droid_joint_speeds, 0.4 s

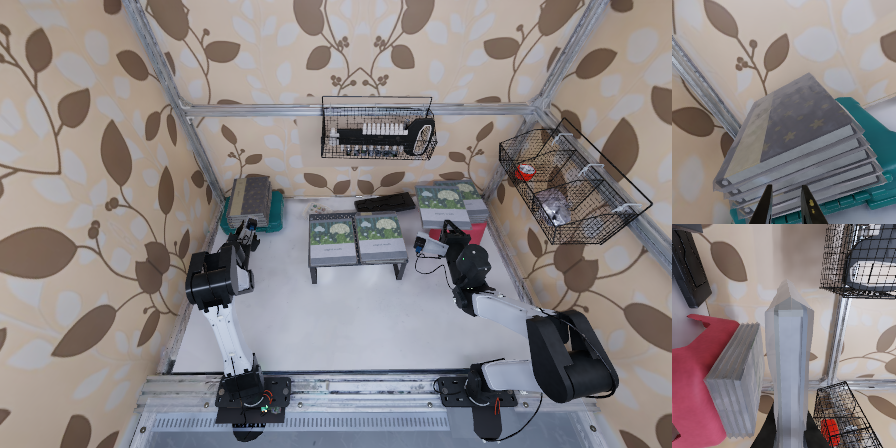R joints 11 79 29 51 12 -91, 412 -264 229, 100 -2 1, -1 0 100, 12. L joints 14 122 45 76 9 30, 505 404 124, 100 8 -1, 7 -86 -51, 19. Camera -120 71 887, 63 1 -77, 0 -100 -1

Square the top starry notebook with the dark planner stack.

[-0.79, 0.61, 0.37, 0.22, -0.80, 0.00, 1.00, 0.00, 0.00, 0.00, 0.00, 0.00, 0.01, 0.81]
